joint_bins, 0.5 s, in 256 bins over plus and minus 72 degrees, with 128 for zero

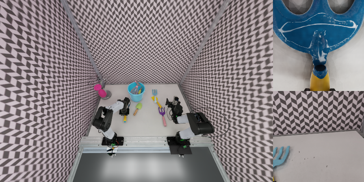R joints 3 88 14 69 7 2, 378 -308 137, 99 -8 -11, -8 -100 -2, 93. L joints -21 95 55 -50 -1 -22, 249 210 27, -2 1 -100, 1 -100 -1, 22. Camera -113 67 888, 64 1 -77, 0 -100 -2

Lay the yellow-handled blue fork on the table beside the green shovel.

128 128 128 128 128 128 255 128 129 128 127 128 126 136
